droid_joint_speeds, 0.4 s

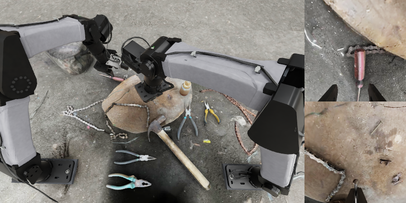R joints 54 128 110 -65 2 19, 277 2 320, 9 8 -99, 57 -82 -2, 4. L joints -20 133 106 -57 11 87, 430 182 265, 2 -19 -98, -95 30 -8, 45. Camera 37 -12 808, 40 1 -92, 3 -100 0

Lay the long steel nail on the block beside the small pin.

[0.02, 0.28, 0.48, -0.20, -0.03, -0.65, 1.00, 0.00, 0.13, 0.05, 0.00, -0.01, 0.01, 0.52]
